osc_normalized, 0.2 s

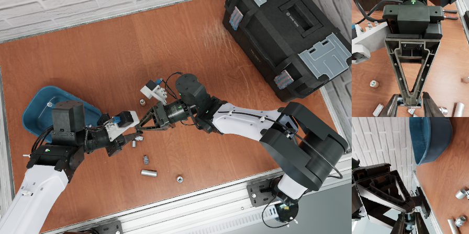R 280 67 131, -13 97 -19, 0 -19 -98, 15. L 280 81 134, 11 -80 -58, -99 -14 1, 29. Camera 153 -1 768, 20 -6 -98, -25 -97 0

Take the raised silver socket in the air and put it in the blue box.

[0.000, -0.001, -0.002, 0.000, 0.000, 0.000, 0.06, 0.000, 0.000, 0.000, 0.000, 0.000, 0.000, 0.64]
